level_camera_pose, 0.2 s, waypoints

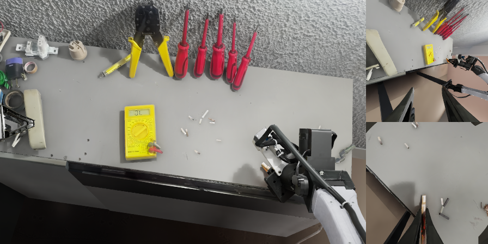R 200 990 226, -25 91 32, 78 -1 63, 7. L -312 829 281, 70 67 24, 70 -71 -8, 50. Camera 1023, 0 94 33, 100 0 0
R550748307475591532578499563007 L422707320570567524570429492050

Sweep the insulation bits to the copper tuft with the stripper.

R550751306475592532579500562000 L422707320570567524570429493050
